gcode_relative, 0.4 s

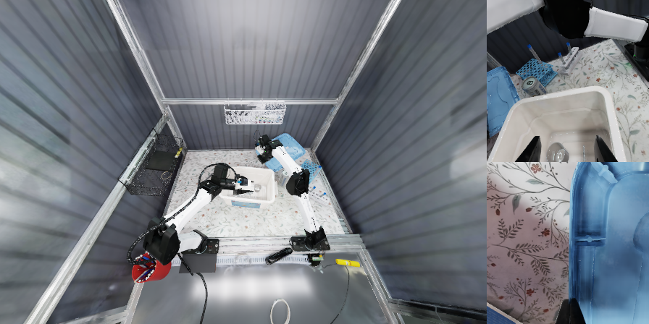R 518 -86 133, 34 8 -94, 50 -86 11, 1. L 232 22 266, 3 -95 -31, -93 8 -36, 43. Camera -121 68 902, 63 -1 -77, -2 -100 0

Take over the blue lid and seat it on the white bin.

T1 G91 G1 X-16.7 Y-3.6 Z51.1 A1.8 B-2.7 C3.7 S0.0
T2 G91 G1 X-24.1 Y3.2 Z28.9 A-9.9 B-1.7 C-2.7 S42.0
